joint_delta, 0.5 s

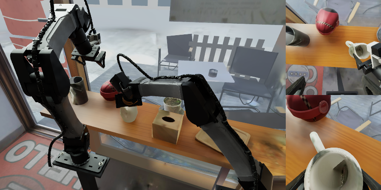R joints 67 139 121 -35 29 31, 311 216 112, 65 30 -69, 43 -90 2, 82. L joints 13 77 98 -84 5 12, 274 358 319, 46 2 -89, 0 -100 -2, 93. Camera -329 -40 597, 81 23 -54, 27 -96 0

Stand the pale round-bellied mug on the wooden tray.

R499512674331497507459
